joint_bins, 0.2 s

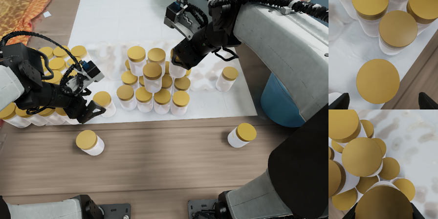R joints 6 99 88 -50 -22 -36, 415 -75 189, 40 42 -82, 74 -68 2, 54. L joints 19 89 59 -48 33 66, 317 192 103, 34 -46 -82, -78 -63 3, 83. Camera 50 -3 550, 46 -4 -89, -4 -100 2

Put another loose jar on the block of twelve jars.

129 130 126 132 129 129 114 123 132 123 139 127 122 226
